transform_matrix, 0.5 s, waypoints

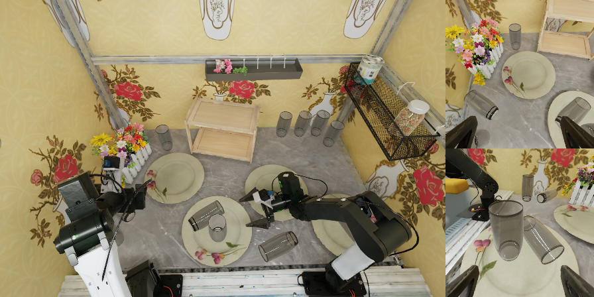R 209 -19 121, -18 96 -19, 98 19 2, 90. L 205 336 321, 79 -3 -61, -4 -100 1, 91. Camera -125 61 887, 64 0 -77, -2 -100 -1
right matrix: -0.053 0.982 -0.183 0.209 0.186 0.190 0.964 -0.019 0.981 0.017 -0.193 0.121; gripper: 0.090
left matrix: 0.609 -0.037 0.793 0.205 -0.015 -0.999 -0.035 0.336 0.793 0.009 -0.609 0.321; gripper: 0.091

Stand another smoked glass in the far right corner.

right matrix: -0.036 0.966 -0.257 0.164 0.179 0.259 0.949 0.086 0.983 -0.012 -0.182 0.101; gripper: 0.091
left matrix: 0.610 -0.038 0.792 0.205 -0.015 -0.999 -0.036 0.336 0.792 0.010 -0.610 0.321
